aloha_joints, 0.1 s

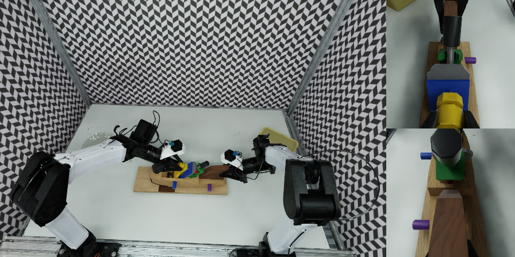R joints 0 98 55 -45 -60 -88, 281 -156 97, 0 86 -50, 100 -1 -1, 22. L joints -29 95 62 -23 45 46, 283 11 135, -1 -81 -58, -100 0 2, 26. Camera -110 -51 817, 65 2 -76, 4 -100 1
[-0.507, 1.664, 1.084, -0.399, 0.793, 0.802, 0.28, 0.002, 1.705, 0.958, -0.785, -1.056, -1.539, 0.23]

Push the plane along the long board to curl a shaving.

[-0.509, 1.662, 1.084, -0.398, 0.787, 1.129, 0.00, 0.002, 1.705, 0.958, -0.785, -1.056, -1.539, 0.00]
